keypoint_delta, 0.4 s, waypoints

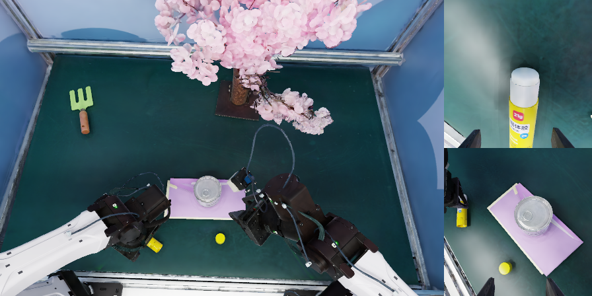R 54 657 152, -58 73 35, 66 17 73, 44. L -191 802 106, -1 100 -2, 54 3 84, 59. Camera 843, 2 91 41, 100 -2 0

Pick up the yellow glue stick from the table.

R480495510486480517510515486 L504528501500499494507502511
